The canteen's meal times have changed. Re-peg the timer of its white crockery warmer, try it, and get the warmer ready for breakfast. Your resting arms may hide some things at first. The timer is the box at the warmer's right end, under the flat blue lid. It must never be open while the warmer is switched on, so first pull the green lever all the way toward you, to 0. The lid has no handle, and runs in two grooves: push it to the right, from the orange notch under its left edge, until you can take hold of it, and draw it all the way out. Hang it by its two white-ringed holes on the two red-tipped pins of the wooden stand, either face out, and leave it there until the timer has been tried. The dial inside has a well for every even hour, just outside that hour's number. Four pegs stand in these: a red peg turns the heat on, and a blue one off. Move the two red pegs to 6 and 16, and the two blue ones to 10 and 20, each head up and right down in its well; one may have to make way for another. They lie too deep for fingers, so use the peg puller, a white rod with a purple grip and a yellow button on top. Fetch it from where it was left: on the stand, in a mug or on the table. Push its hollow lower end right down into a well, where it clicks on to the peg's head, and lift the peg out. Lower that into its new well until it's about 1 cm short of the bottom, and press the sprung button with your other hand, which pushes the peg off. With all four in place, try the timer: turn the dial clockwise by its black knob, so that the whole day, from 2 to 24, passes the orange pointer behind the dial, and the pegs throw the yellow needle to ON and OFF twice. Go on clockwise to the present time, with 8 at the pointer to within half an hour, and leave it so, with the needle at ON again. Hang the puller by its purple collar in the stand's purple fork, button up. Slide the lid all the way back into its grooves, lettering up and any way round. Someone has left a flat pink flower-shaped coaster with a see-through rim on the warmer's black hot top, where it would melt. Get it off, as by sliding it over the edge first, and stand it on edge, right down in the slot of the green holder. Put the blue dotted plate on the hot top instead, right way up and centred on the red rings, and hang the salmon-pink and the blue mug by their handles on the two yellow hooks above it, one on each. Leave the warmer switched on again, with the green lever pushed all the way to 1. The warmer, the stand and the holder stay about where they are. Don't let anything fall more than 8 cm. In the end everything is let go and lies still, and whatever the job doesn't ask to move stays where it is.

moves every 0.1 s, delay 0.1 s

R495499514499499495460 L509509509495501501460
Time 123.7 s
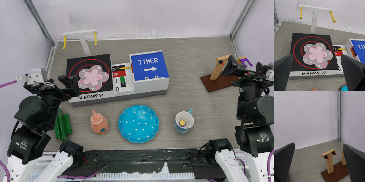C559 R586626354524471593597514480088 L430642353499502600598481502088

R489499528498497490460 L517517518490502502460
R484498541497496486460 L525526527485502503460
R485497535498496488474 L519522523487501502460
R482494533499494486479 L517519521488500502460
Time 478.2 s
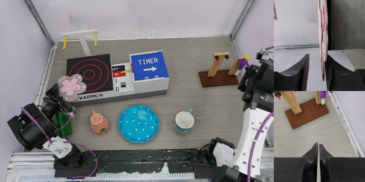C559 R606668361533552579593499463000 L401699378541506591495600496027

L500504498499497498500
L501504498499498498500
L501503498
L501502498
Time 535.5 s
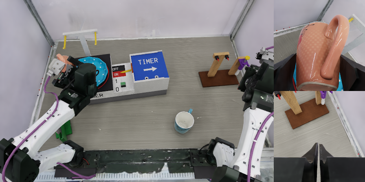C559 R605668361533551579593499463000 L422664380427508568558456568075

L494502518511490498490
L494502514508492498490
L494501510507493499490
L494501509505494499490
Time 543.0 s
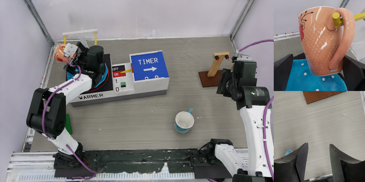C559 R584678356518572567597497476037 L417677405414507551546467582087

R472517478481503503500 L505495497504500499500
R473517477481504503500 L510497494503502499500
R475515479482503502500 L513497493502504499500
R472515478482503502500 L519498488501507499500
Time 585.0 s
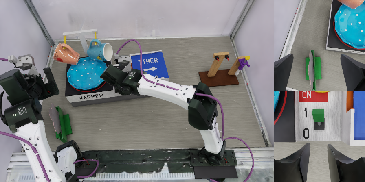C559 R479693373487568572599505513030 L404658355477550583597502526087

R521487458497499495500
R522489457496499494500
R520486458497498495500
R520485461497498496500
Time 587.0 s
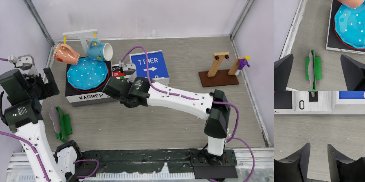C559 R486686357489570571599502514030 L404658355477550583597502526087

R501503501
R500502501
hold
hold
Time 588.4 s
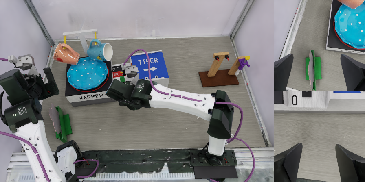C559 R493690356491570570599498514061 L404658355477550583597502526087

R541488512509501504500
R541493511509500503500
R528497509507500501500
R527498511507499501500
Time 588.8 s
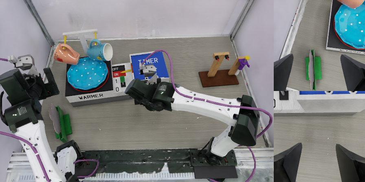C559 R508687358491565575599500512061 L404658355477550583597502526087

R528498512508499501500
R539503513508499500500
R529498510506499500500
R526496512507499502500
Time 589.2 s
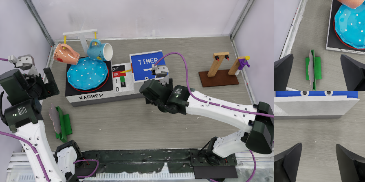C559 R520688360492560579599500510061 L404658355477550583597502526087

R525499513507498501500
R535507514506498500500
R526504511505498500500
R521500512505496502500
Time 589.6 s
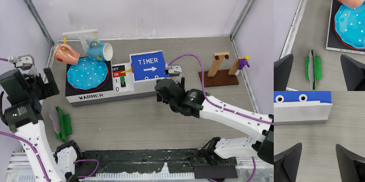C559 R532689364495555583600499507061 L404658355477550583597502526087

R520502513506495502500
R529508515505495501500
R522506512504496501500
R517502513505494501500
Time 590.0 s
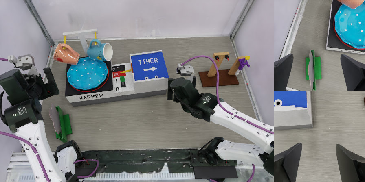C559 R544691367497551586600499504061 L404658355477550583597502526087

R516504515506493502500
R525509518506493501500
R518505515505494501500
R514502517507492502500
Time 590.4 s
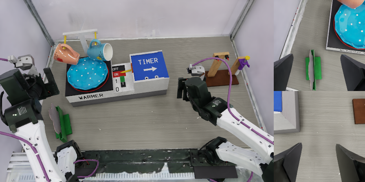C559 R555694370499548588600499502061 L404658355477550583597502526087

R513502519508491502500
R520507521508492502500
R525506523509493502500
R521503526510491502500
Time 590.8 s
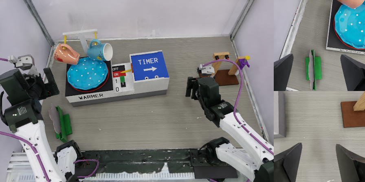C559 R565698374500544590600499500061 L404658355477550583597502526087

R516501525510490502500
R516503527510489501500
R516503528511489501500
R508501523510489501500
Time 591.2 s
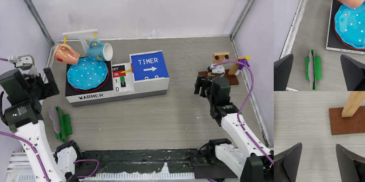C559 R576700380500538592600501500061 L404658355477550583597502526087

R507500522510490501500
R506497522511490501500
R510495525512491501500
R515500525510492500500
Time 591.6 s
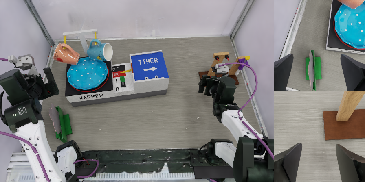C559 R583705385499535594600502501061 L404658355477550583597502526087

R511501523510492500500
R510498522511491500500
R509497521511492500500
R509497521510492499500
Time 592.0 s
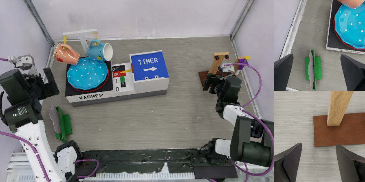C559 R590709390498532595600503501061 L404658355477550583597502526087

R507497520510492499500
R507496520510492499500
R508493521510493499500
R507491521510493498500
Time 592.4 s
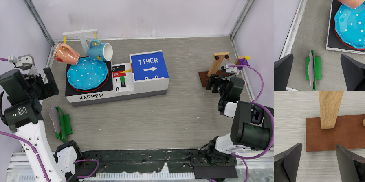C559 R594713393497530595600504502061 L404658355477550583597502526087

R505488521510493498500
R504484521511493498500
R504483521511494498500
R504483519510494498500
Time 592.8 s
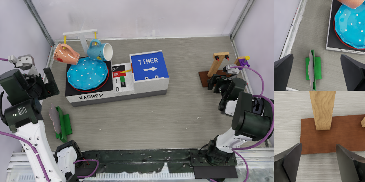C559 R597715395497528596600504502061 L404658355477550583597502526087

R504485519509494498500
R504486518508494498500
R503487517508494498500
R500487514507494498500
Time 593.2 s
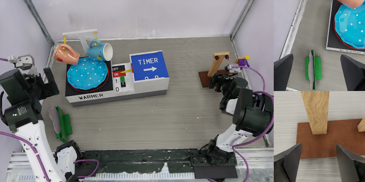C559 R599715397497525597600504502061 L404658355477550583597502526087

R498487513507494498500
R497485512506494498500
R497486512506495498500
R497487511505495498500
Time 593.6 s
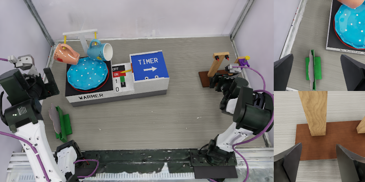C559 R599715398496524597600504503061 L404658355477550583597502526087

R497488511505495498500
R498489510505495498500
R497494506503496499500
R498498502
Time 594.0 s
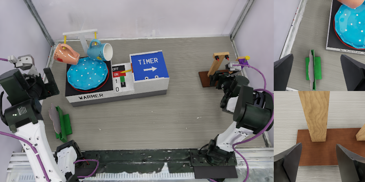C559 R599712401493520598600502507061 L404658355477550583597502526087

hold
hold
hold
hold
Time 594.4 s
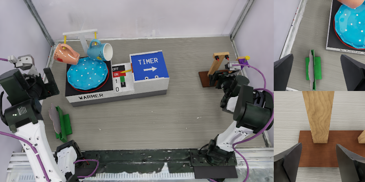C559 R598712401492519598600502508061 L404658355477550583597502526087

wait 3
R500502510
R500503518
R500503519
R499506517499502500500
R495506514
